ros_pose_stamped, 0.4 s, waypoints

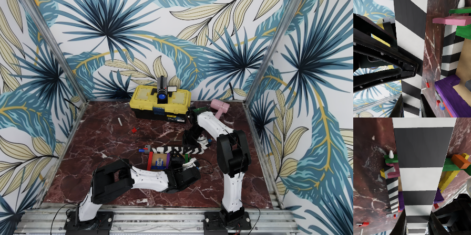R 310 -118 98, -26 36 -89, -97 -11 24, 24. L 287 -66 105, 97 12 -23, -25 17 -95, 21. Camera -109 -63 898, 62 -1 -79, 0 -100 2
right_pose: {position: {x: 0.3096, y: -0.1181, z: 0.0985}, orientation: {x: -0.710, y: 0.666, z: 0.225, w: 0.044}}
right_gripper: {position: 0.0239}
left_pose: {position: {x: 0.2873, y: -0.0660, z: 0.1049}, orientation: {x: -0.531, y: 0.576, z: -0.362, w: 0.505}}
left_gripper: {position: 0.0212}

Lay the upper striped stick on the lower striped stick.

right_pose: {position: {x: 0.3094, y: -0.1188, z: 0.0978}, orientation: {x: -0.710, y: 0.667, z: 0.224, w: 0.043}}
right_gripper: {position: 0.0400}
left_pose: {position: {x: 0.2873, y: -0.0684, z: 0.1043}, orientation: {x: -0.533, y: 0.580, z: -0.364, w: 0.497}}
left_gripper: {position: 0.0101}
